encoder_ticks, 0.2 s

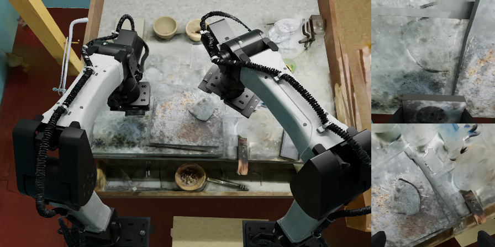R joints 29 107 97 -76 6 61, 330 -71 163, 12 -5 -99, -54 -84 -2, 94. L joints -9 103 80 -67 0 -11, 325 179 104, 0 -1 -100, 4 -100 1, 55. Camera 20 26 804, 35 2 -94, 3 -100 0
2373,3260,3152,1185,2114,2741,94,1950,3223,2957,1290,2052,1924,55

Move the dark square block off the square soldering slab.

2404,3347,3231,1165,2083,2857,94,2030,3187,2909,1296,2048,2084,34
